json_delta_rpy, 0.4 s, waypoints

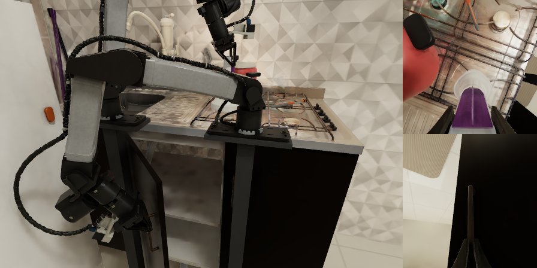R -138 36 230, 25 -48 -84, 89 46 0, 8. L 276 -111 624, 16 -39 -91, -93 -36 -1, 46. Camera -536 -221 703, 89 24 -40, 26 -97 0

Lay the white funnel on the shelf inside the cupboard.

{"right": {"position": {"x": -0.1, "y": 0.2, "z": 0.0}, "grip": 0.02}, "left": {"position": {"x": -11.4, "y": 11.7, "z": 11.9}, "rotation": {"roll": 2.8, "pitch": 2.7, "yaw": 1.7}, "grip": 0.20}}
